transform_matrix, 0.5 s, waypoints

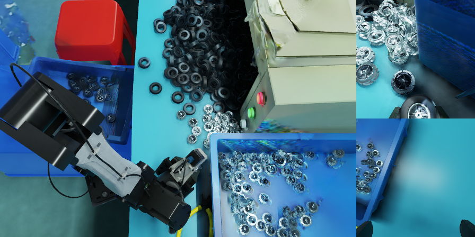R 278 -277 316, 47 0 -88, -2 -100 -2, 92. L 240 126 17, 78 25 -57, 30 -96 -1, 36. Camera 142 -8 744, 14 36 -92, 93 -37 0
right matrix: 0.881 -0.024 0.472 0.278 -0.029 -1.000 0.004 -0.277 0.472 -0.017 -0.882 0.316; gripper: 0.092
left matrix: 0.545 0.296 0.785 0.240 0.158 -0.955 0.250 0.126 0.823 -0.013 -0.567 0.017; gripper: 0.036

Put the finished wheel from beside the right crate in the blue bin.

right matrix: 0.881 -0.024 0.472 0.278 -0.029 -1.000 0.004 -0.277 0.472 -0.017 -0.881 0.316
left matrix: 0.549 0.302 0.779 0.229 0.160 -0.953 0.257 0.123 0.820 -0.016 -0.572 0.039; gripper: 0.024
